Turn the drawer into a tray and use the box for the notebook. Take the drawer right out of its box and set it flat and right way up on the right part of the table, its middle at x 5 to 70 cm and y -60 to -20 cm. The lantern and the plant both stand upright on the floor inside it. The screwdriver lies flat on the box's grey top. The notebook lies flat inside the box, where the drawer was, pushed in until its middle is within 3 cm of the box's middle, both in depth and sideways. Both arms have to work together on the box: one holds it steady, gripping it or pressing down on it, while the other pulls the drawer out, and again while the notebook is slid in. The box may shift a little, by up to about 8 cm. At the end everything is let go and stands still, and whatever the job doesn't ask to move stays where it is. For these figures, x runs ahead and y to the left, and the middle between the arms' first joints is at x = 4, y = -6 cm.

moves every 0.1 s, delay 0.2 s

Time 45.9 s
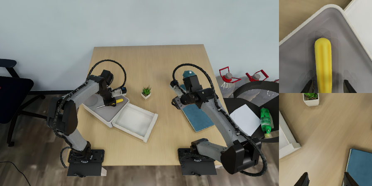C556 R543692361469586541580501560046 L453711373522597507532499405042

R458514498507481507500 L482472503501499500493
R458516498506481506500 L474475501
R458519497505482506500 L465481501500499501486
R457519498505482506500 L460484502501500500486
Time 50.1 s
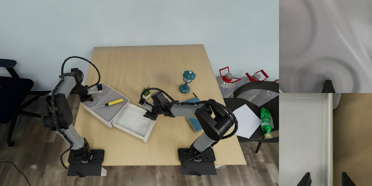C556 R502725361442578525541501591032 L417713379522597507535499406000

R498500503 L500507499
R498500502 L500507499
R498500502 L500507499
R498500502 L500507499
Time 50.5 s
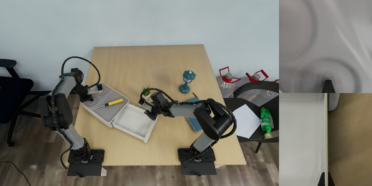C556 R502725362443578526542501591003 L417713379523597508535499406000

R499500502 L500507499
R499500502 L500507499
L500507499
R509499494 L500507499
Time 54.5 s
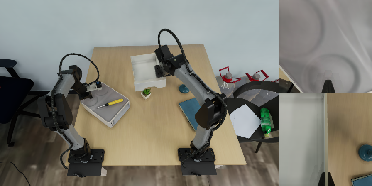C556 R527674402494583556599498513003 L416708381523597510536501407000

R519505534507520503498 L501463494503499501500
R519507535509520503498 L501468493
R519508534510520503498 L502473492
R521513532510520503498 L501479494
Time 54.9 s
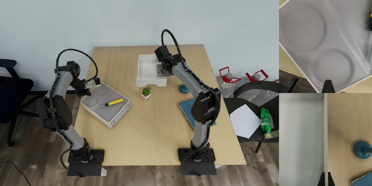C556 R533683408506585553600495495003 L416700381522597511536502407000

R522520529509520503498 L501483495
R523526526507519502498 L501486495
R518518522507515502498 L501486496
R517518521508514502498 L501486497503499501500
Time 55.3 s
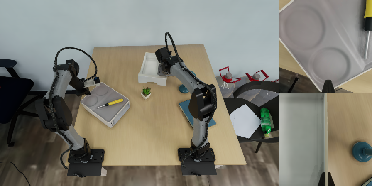C556 R538691415516583553597496478003 L417697381523597510536502407000

R517519520508514501498 L500486497503499501500
R519525520508515501498 L500488498503499501500
R517520518507513501498 L500491498
R517523516507512501498 L500497499
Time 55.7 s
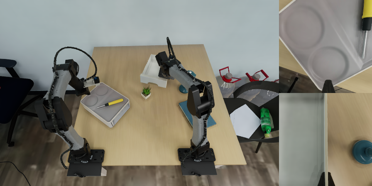C556 R542701418522583551594496466003 L417695380522597511536503407000

R516522516508511501498
R515524516508511501498
R514520514507509500498
R512516513507507500498
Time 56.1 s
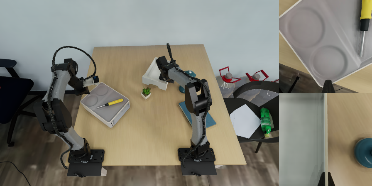C556 R545713420528583548590495457003 L417693380522597513537504407000

R510511512508506500498
R508508512508505500498
R508506511507504500498
R508504510507504500498
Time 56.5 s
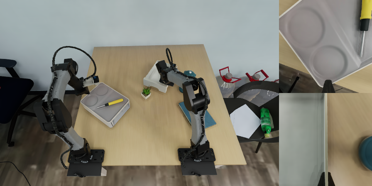C556 R547721420530583547588495453003 L417693380522597513537504407000

R508503509506503500498
R509504507505503499498
R509505506504503499498
R509507505503502499498
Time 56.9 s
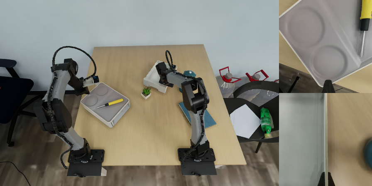C556 R547724422530582549587497451003 L417693380522597513537504407000

R510507503503502498498
R510505502502502498498
R510504501
R510502501
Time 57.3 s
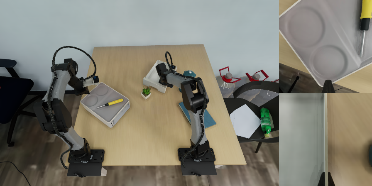C556 R547726423530581551587499451003 L417693380522597513537504407000

R510502500
R511502500
R511502500
R510502500
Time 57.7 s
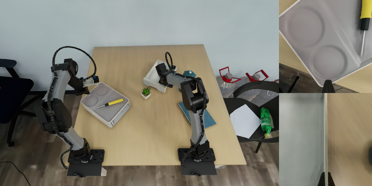C556 R547726423530580552587500450003 L417694379522597513537504407000

R508501499
R505501499
R503501498
R503501498
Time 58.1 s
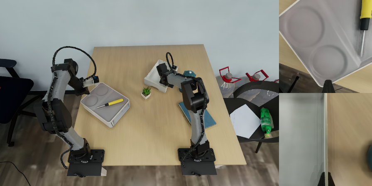C556 R548726424531580552586500449003 L417694379522597513537504407000

R503501498
R503501498
R503501498
R503501498
R503501498
R503501498
R503501498
R503501498
R503501498499500499528
R503501498499500499528
R501501498499500500519
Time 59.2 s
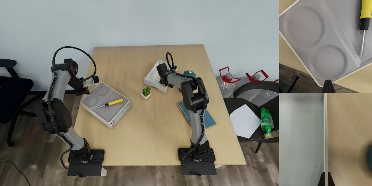C556 R549726424531579552586499449007 L417694379522597513537504407000

R494497501
R492497501
R493497501
R493482498
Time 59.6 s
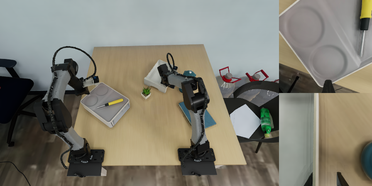C556 R551727423534579551585497448030 L417694379522597513537504407000

R491468495
R489451492
R486435491503499503500
R486426491505496503500
R488426490507493503500
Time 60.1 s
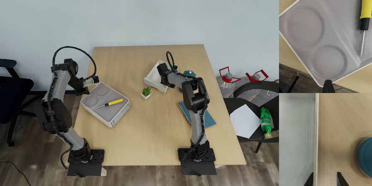C556 R551723420535581547586493449030 L417694379522597513537504407000

R489451485507486502510
R489474483508480500510
R485497479508475500518
R479507483511472501513
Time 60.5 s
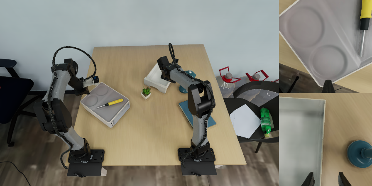C556 R548706417531578554589496455037 L417694379522597513537504407000

R472504486515471504519
R468498489519470506513
R463490488522471508519
R460488485522472509513
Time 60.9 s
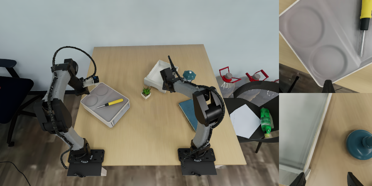C556 R547715405520578559597493477061 L417694379522597513537504407000

R464487489518478508507
R463483490519480509513
R461479488520480510513
R464480486519482509507
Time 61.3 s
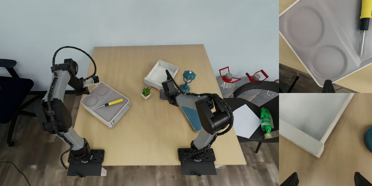C556 R541720397503572570600496500080 L417694379522597513537504407000

R461480484518481509500
R458479485519480510500
R463478488517482510500
R462479489517482510500
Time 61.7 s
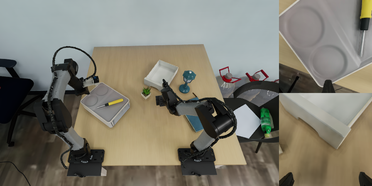C556 R533722389489565576598497517090 L417694379522597513537504407000

R463477493517483510500
R462479492516483510500
R469482494513486508500
R472486499510488508500
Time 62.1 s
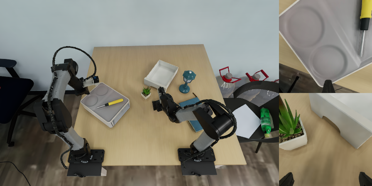C556 R525722384474556579595498532090 L417694379522597513537504407000

R475488502509490507500
R476490502508491507500
R477490501507491506500
R478488502507492507500
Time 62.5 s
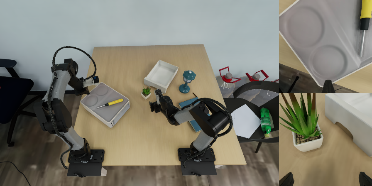C556 R519722384466551579591498540090 L417694379522597513537504407000

R478487502507492506500
R478487502507492506500
R478486503506493506500
R481484503506494507500
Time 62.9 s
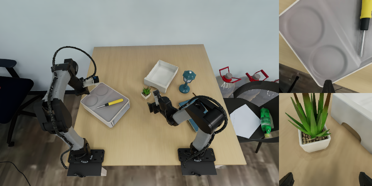C556 R516724384463550578590497544090 L417694379522597513537504407000

R483483504506495507500
R485482504506496507500
R486483503505496506500
R486484503505496506500
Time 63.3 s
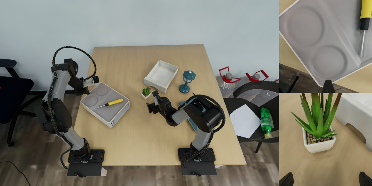C556 R515724384461549578589497546090 L417694379522597513537504407000

R486484503505496506500
R488486503505497505500
R492490502503498504500
R496495501
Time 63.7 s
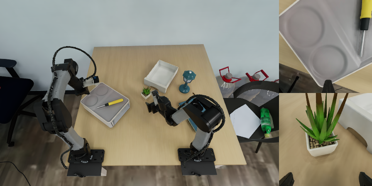C556 R513722385458545579588498548090 L417694379522597513537504407000

hold
hold
hold
hold
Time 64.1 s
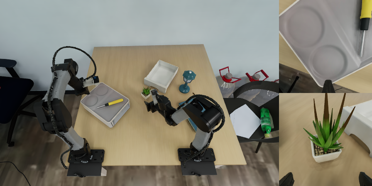C556 R511720385456542579587499549090 L417694379522597513537504407000

R494505510
R487508520500499500500
R482510528
R483509529
R490505522
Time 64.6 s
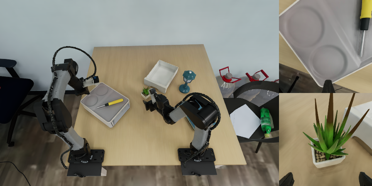C556 R508722389455543578587500550090 L417694379522597513537504407000

R497503514
R502502506
R503502503
R504502503
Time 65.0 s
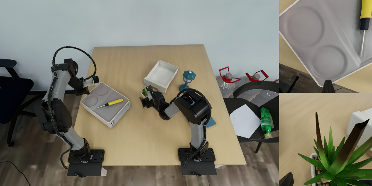C556 R503724395454542578586500551090 L417694379522597513537504407000

R504501503
R504501503500501499460
R504502503500501499460
R503501503500501499460
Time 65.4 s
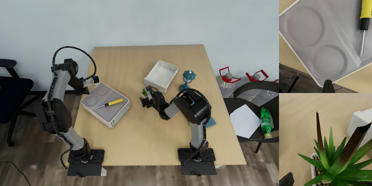C556 R503724395454542578586500551081 L417694379522597513537504407000

R502502501499500499460
R502502500499500499460
R502502500499500499460
R501486500
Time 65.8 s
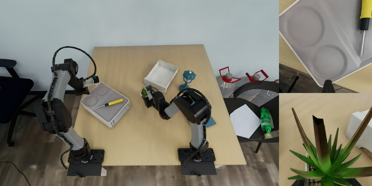C556 R504724396454542578586500551054 L417694379522597513537504407000

R501471500
R509450499499502499490
R515431500
R528424506502505502490
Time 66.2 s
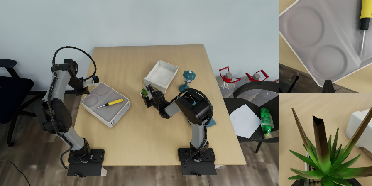C556 R504722395455545577586500551054 L417694379522597513537504407000

R539431511501508501490
R542457515498510499490
R538477518496510498490
R533487520496510499490
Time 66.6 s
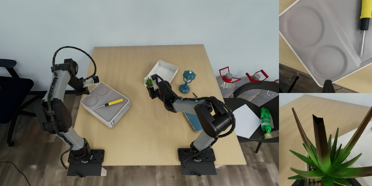C556 R514699399459541582590500544054 L417694379522597513537504407000

R522489513498507500490
R519489519500508501490
R518492527501510502490
R521493536502513502490
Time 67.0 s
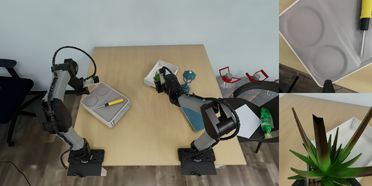C556 R525697405470546584594499534054 L417694379522597513537504407000

R519494530502512502490
R518495530502513502490
R516494533503514502490
R518496540503516502490
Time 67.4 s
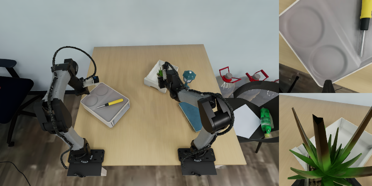C556 R531698414479547586597499525054 L417694379522597513537504407000

R517496532503514502490
R517496532503515503490
R516496534504517503490
R516497541504519503490
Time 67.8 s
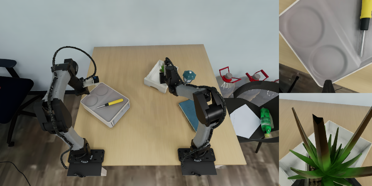C556 R536700425490547588599498513054 L417694379522597513537504407000

R518499543503522502490
R518499543503525502490
R515497531503521501490
R512495525503523501490
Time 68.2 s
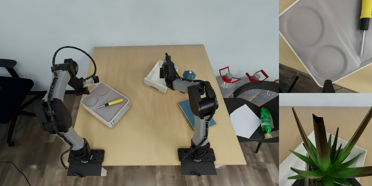C556 R540703438504546589600498497054 L417694379522597513537504407000

R510494522502526501490
R504492521502529501490
R498494514502531500490
R495512501500527499490
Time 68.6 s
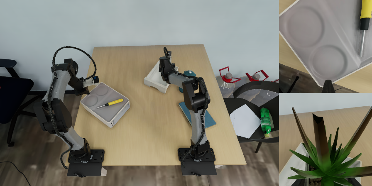C556 R544703449523544587597498475054 L417694379522597513537504407000

R496528493500523499490
R502540488498517498490
R506539490499512498490
R506522493501508499490
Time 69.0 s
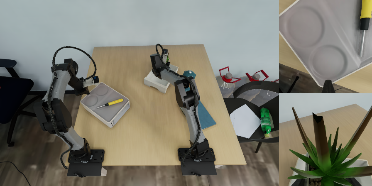C556 R540706453541543581590498455054 L417694379522597513537504407000

R504513495504506500490
R503510496504505500490
R502513497504504500490
R501515496503503500490
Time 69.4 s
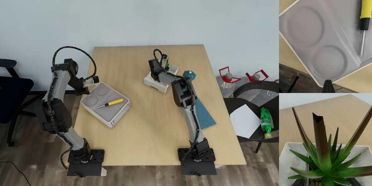C556 R542715452546545577587496451054 L417694379522597513537504407000

R501515496502503500490
R501511496502503500490
R501509497503503500490
R501509496503503500490
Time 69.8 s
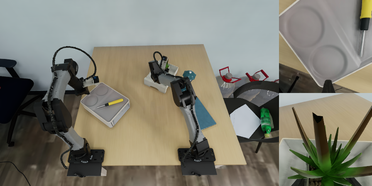C556 R542719452546544577587496450054 L417694379522597513537504407000

R501511496502503500490
R501511496502503499490
R501508496502503499490
R501505495502503499490
